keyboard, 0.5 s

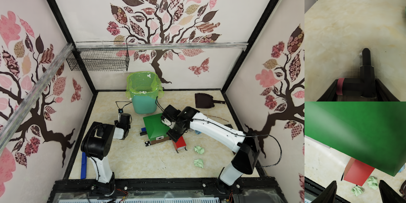R 127 727 368, -3 98 18, 70 -11 70, 68. L -236 869 541, -30 61 73, 95 14 27, 56. Camera 889, -1 76 64, 100 1 0

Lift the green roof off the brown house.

R> a47 r6 s15 i4 e12 j7 x1 L> x41
